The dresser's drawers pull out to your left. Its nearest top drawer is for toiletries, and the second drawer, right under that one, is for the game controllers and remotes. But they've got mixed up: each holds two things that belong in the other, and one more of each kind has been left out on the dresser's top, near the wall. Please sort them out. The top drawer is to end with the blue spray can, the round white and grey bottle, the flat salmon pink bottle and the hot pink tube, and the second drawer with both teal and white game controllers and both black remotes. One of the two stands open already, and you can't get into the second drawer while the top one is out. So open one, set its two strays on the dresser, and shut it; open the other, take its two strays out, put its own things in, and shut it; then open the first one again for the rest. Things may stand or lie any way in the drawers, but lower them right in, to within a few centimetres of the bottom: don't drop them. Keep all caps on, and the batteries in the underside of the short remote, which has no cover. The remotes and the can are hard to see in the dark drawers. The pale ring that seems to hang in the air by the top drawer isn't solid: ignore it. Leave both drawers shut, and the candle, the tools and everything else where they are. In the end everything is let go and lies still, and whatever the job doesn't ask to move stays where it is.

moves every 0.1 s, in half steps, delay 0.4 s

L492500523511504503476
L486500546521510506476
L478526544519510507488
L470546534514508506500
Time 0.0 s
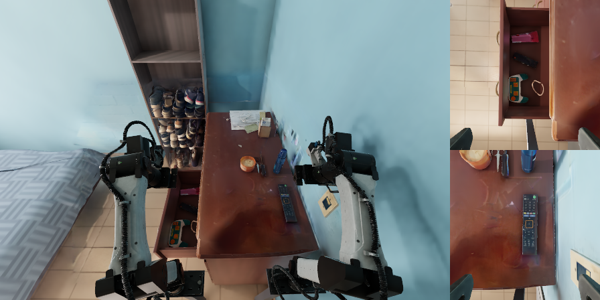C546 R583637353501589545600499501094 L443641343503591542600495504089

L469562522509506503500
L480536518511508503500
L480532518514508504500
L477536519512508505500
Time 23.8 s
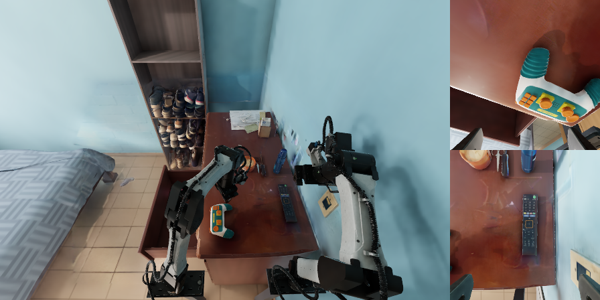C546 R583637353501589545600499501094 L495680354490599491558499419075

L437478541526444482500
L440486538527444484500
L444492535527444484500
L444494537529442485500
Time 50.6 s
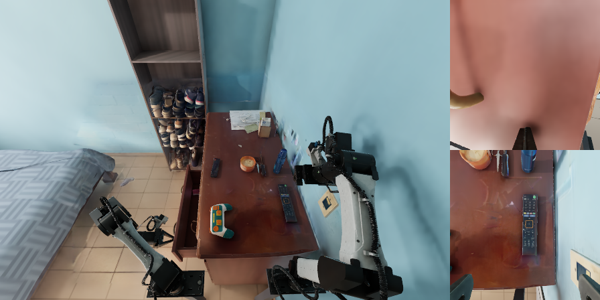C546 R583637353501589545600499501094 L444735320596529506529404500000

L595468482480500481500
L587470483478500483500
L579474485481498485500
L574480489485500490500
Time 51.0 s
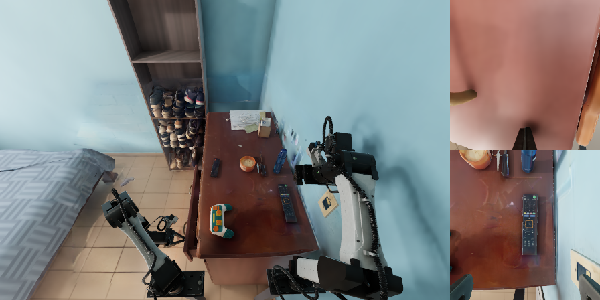C546 R583637353501589545600499501094 L458734319596527504527404499000

L572480489486500489500
L566480489485500490500
L559480489485498490500
L560468484478494483500
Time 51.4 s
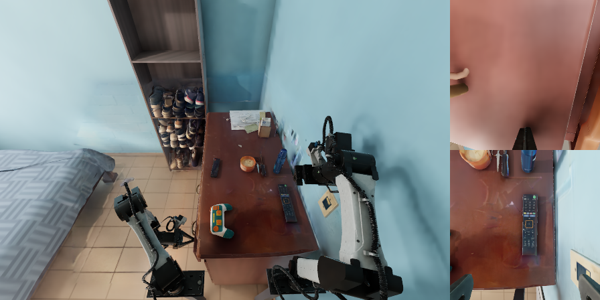C546 R583637353501589545600499501094 L468732318597523503523403502000

L569454480472490475500
L567454480471490473500
L559456481472490475500
L543468483478494482500
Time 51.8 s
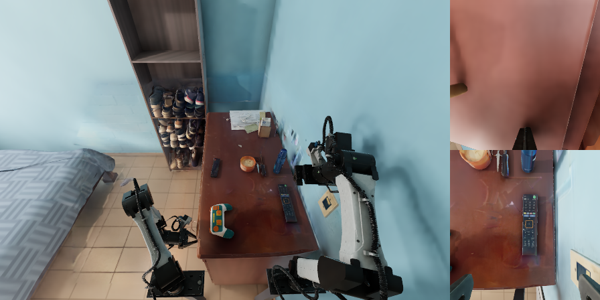C546 R583637353501589545600499501094 L473732318597524502524403502000

L531478487484496488500
L526484488489498491500
L518488491492500494500
L510492491493500496500
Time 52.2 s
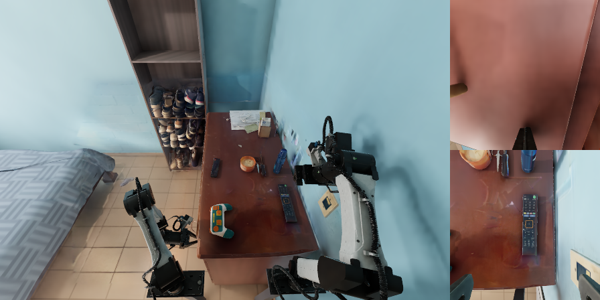C546 R583637353501589545600499501094 L474732319597523502523403502000

L504494493495500497500
L500498494496502499500
L494500493496502501500
L490502495499504502500
L486504496499504504500
L488506495501506504500
L492504494501506504500
L494502495501506504500
L498502494
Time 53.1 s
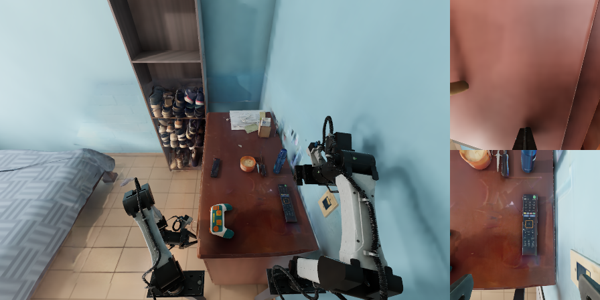C546 R583637353501589545600499501094 L473732318597524502524403503000

L498500494
L499500496
L499500496
hold
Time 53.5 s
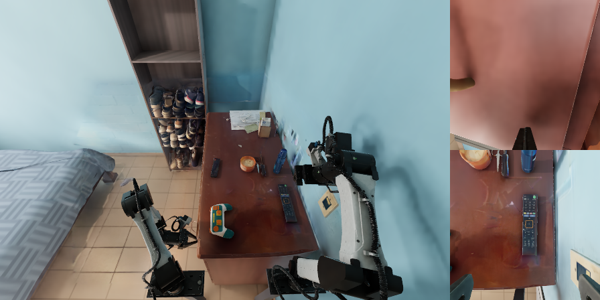C546 R583637353501589545600499501094 L472733318597525501525403503000

hold
hold
hold
hold
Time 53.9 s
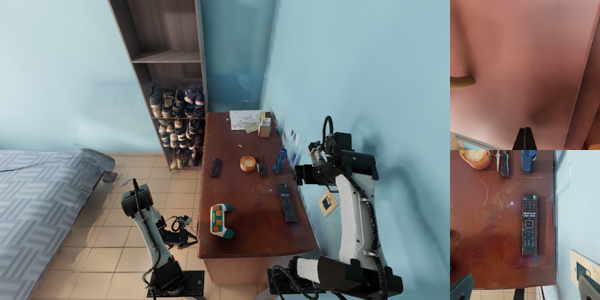C546 R583637353501589545600499501094 L472733317597525500525403503000

hold
L488496493500506500500
L474494483500510500500
L449510488503504503500
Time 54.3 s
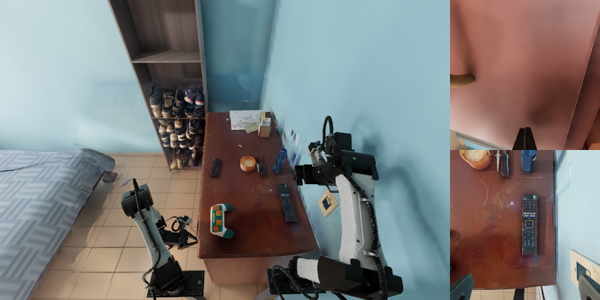C546 R583637353501589545600499501094 L472733317597525499525403503000

L434526495504498507500
L443532496504496507500
L457550496505496509536
L469564494503496510536
L467582501506494515521
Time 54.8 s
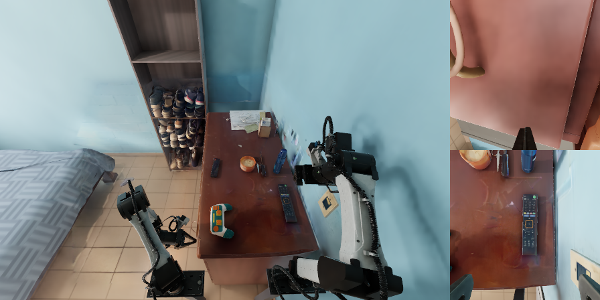C546 R583637353501589545600499501094 L464733318596529500529404499000

L474574504508494514500
L474582512507488517500
L476590518505482517500
L473606522505476517500
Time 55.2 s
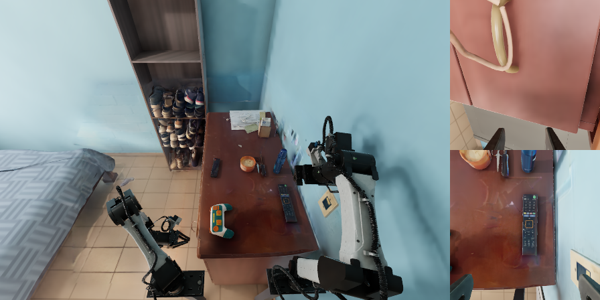C546 R583637353501589545600499501094 L456739319594534505535406496036

L478588519504478513500
L481588528506476515500
L482590539511472517500
L482596545514470519500
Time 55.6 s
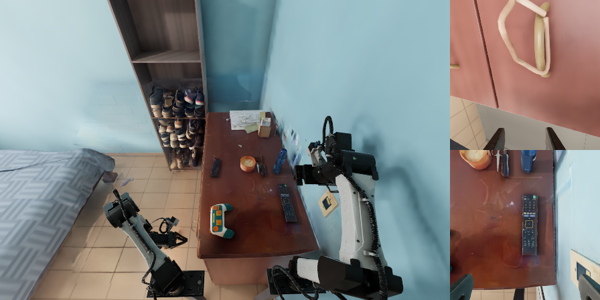C546 R583637353501589545600499501094 L452749322590542511543410494036

L488602550516468520500
L492606552519466522500
L495606554521466521500
L510604553518468518500
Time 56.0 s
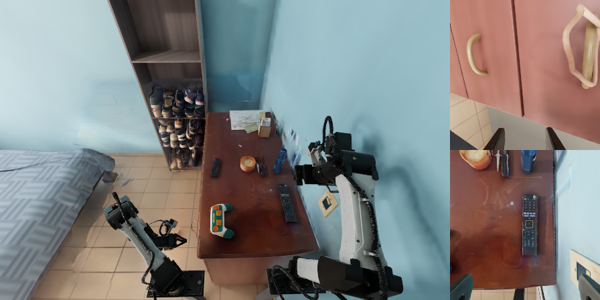C546 R583637353501589545600499501094 L449760325585549520551414495036

L523598556517470516500
L526594559519470513500
L517570551519474509500
L529558542516478504500
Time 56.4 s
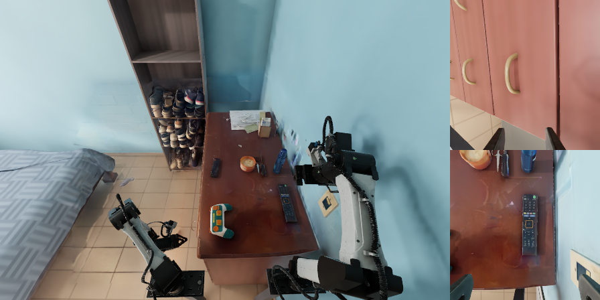C546 R583637353501589545600499501094 L446775331575558533562421498036

L544550535513484500500
L562550527508488500500
L551536518508492498500
L539530520507492496500
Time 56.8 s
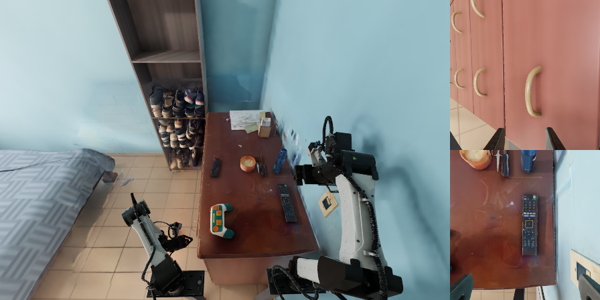C546 R583637353501589545600499501094 L450787336567562541567426502036

L530524523510492497500
L531528520508494498500
L537526512508498498500
L526518511508496498500
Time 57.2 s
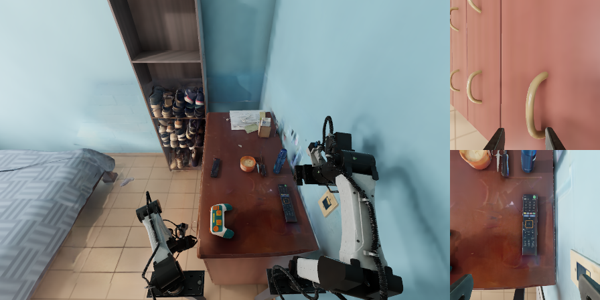C546 R583637353501589545600499501094 L459793337567563540567426504036

L517516509508496500500
L515514510510498499500
L519516507510500499500
L521518502508502500500
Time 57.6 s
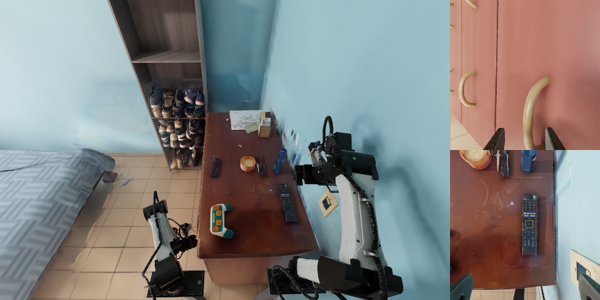C546 R583637353501589545600499501094 L464797338568562539566425506036

L523516500508502498500
L521516500508502498500
L517512501508500500500
L513508500508498500500
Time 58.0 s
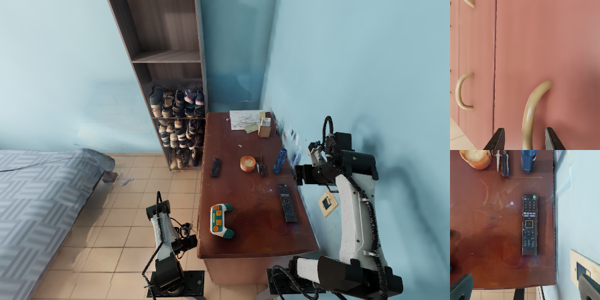C546 R583637353501589545600499501094 L465798339568562538565425505036

L511506501508498500500
L510506499510498499500
L510508499510498499500
L510508497510498499500
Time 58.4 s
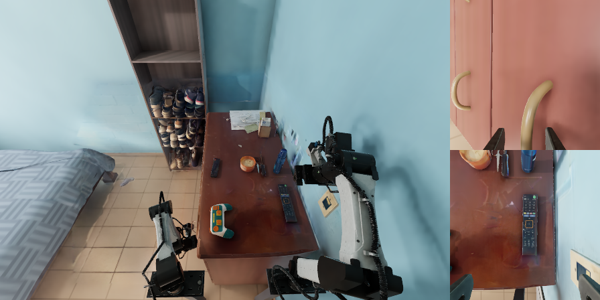C546 R583637353501589545600499501094 L467799339569562537565424505036

L508504500508500500500
L501496512511500501500
L496492522513500502500
L497492518511500501500
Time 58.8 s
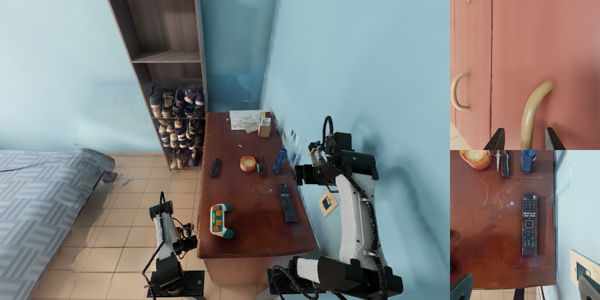C546 R583637353501589545600499501094 L468801336569562537565424507036

L499494511508500500500
L501496504
hold
hold
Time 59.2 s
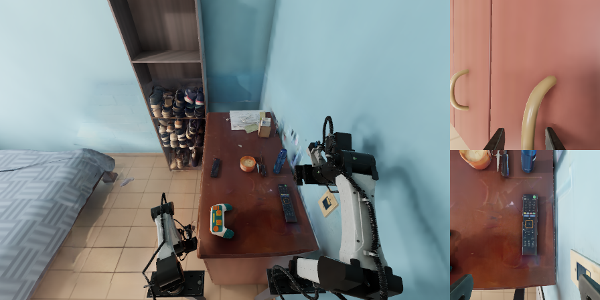C546 R583637353501589545600499501094 L468801338568561540566425504036

L503500495
L501500496
L501502496
L501502496
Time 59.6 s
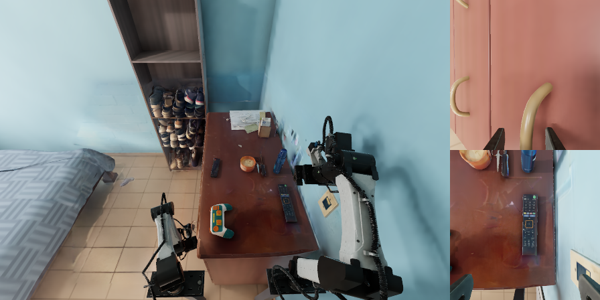C546 R583637353501589545600499501094 L468800339569560541565424502036

L501502496
hold
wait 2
L499500498498500501464
L499500498498500501464
